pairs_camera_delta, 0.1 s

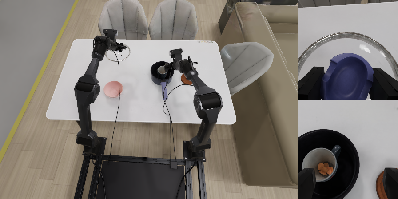R 157 -222 1009, -13 -23 97, 98 -18 9, 80. L -208 -331 1002, 12 -19 97, 98 15 -9, 52. Camera 955, -1 -48 -88

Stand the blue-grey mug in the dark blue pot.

R: position x=+29 y=+14 z=-2 rotation rx=-2.6 ry=+2.0 rz=+2.8 grip=+1 | L: position x=+36 y=+1 z=+0 rotation rx=+0.2 ry=+1.9 rz=+3.4 grip=-41
